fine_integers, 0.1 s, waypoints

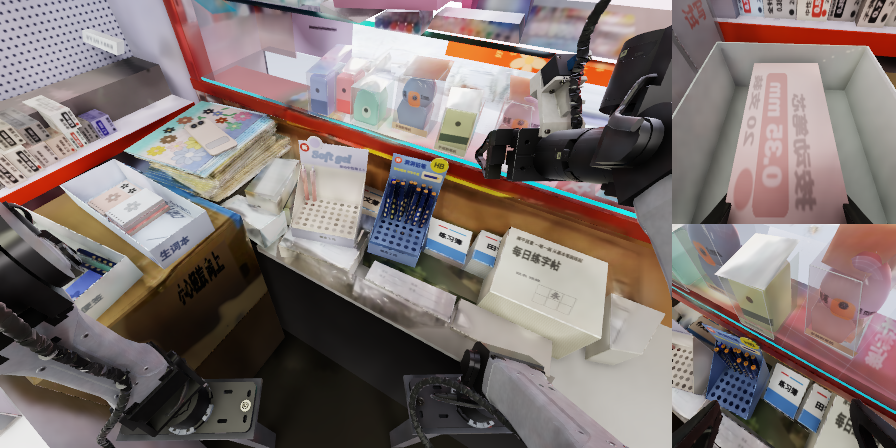R 277 -276 196, 82 0 -58, 0 -100 0, 93. L 228 580 -3, 36 80 -48, 91 -41 1, 59. Camera -82 2 454, 65 -2 -76, -2 -100 1
27683,-27582,19639,27844,10,14458,9301,22807,58007,-267,-19398,-12591,-11537,5949

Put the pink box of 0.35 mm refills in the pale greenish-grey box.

27681,-27578,19650,27840,16,14464,9320,22807,58007,-267,-19398,-12591,-11537,8082
